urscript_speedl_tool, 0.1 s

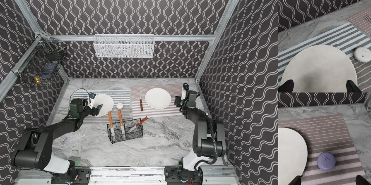R 300 778 566, 7 58 81, 100 -1 -8, 72. L -282 770 520, 31 46 83, 90 13 -42, 73. Camera 888, 0 78 62, 100 0 0

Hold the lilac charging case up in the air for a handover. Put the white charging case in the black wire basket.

speedl(in_tool([0.062, 0.025, 0.074, 0.15, -0.58, -0.17]), a=5) # right
rq_move(52) # right
speedl(in_tool([0.047, 0.059, 0.064, -0.41, -0.43, 0.33]), a=5) # left
rq_move(52) # left
